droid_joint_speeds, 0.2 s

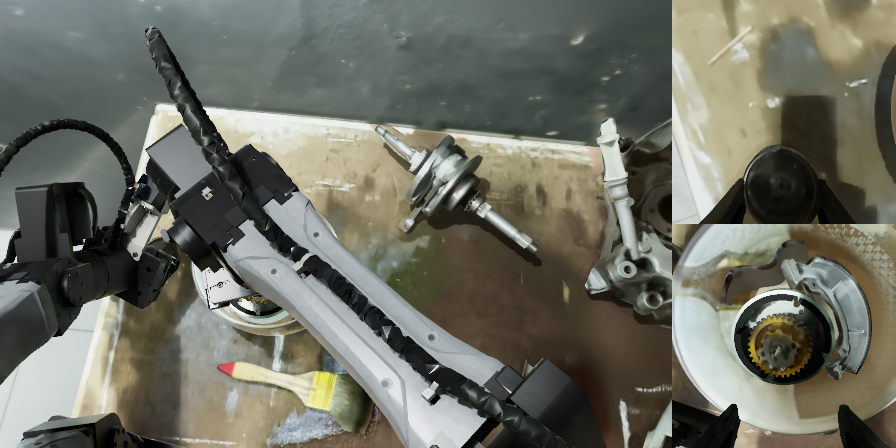R joints 56 118 102 -71 0 30, 228 109 116, 3 5 -100, 44 -90 -3, 71. L joints 21 75 24 -15 15 31, 250 277 20, 46 -11 -88, -23 -97 0, 49. Camera 93 -5 700, 35 8 -93, 22 -97 0

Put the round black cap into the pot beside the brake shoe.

[0.06, -0.63, -0.73, 0.41, -0.04, -0.52, 0.52, 0.00, -0.04, 0.04, -0.07, 0.00, -0.01, 0.94]
